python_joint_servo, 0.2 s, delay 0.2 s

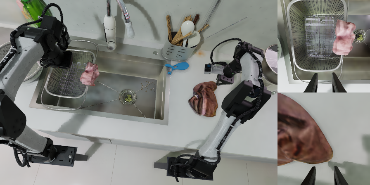R joints -19 143 130 -80 0 -97, 444 -461 40, -5 2 -100, 98 -21 -5, 31. L joints -2 98 87 -66 0 -2, 360 294 151, 21 0 -98, -1 -100 0, 24. Camera -1 5 819, 38 -5 -92, 9 -99 10
right.servo_j([-0.327, 2.487, 2.262, -1.396, -0.003, -1.687])
right.gripper.move(0.031)
left.servo_j([-0.042, 1.715, 1.510, -1.157, -0.004, -0.030])
left.gripper.move(0.024)

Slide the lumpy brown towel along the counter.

right.servo_j([-0.333, 2.488, 2.190, -1.284, -0.005, -1.665])
right.gripper.move(0.030)
